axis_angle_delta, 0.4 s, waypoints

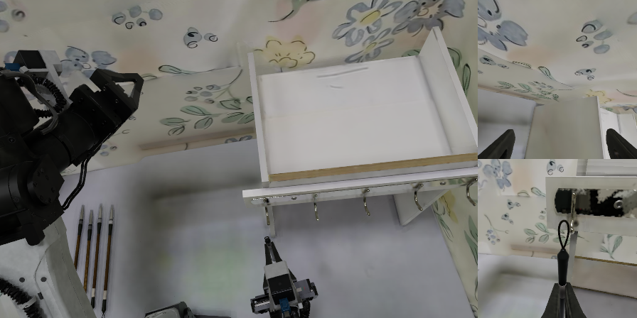R 141 35 267, 96 29 -3, 29 -96 1, 6. L 325 253 455, 83 -23 -51, 19 -74 65, 88. Camera 38 5 881, 40 14 -91, 5 -99 -13

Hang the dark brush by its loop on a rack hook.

right position: 0.9 0.0 -0.4; rotation: -0.32 -0.02 0.95 0.5; gripper: 0.0
left position: 0.0 0.0 0.0; rotation: 0.76 0.09 0.64 0.1; gripper: 8.9
